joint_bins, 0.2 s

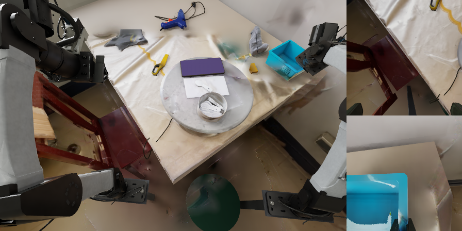R joints -6 130 106 -30 25 42, 562 -447 90, 49 -48 -73, -80 -59 -14, 8. L joints 14 77 99 -85 5 10, 271 361 305, 47 2 -88, 4 -100 0, 92. Camera -29 85 658, 46 7 -88, 9 -100 -4

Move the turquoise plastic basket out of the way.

128 130 127 129 128 129 0 128 128 128 128 128 128 255
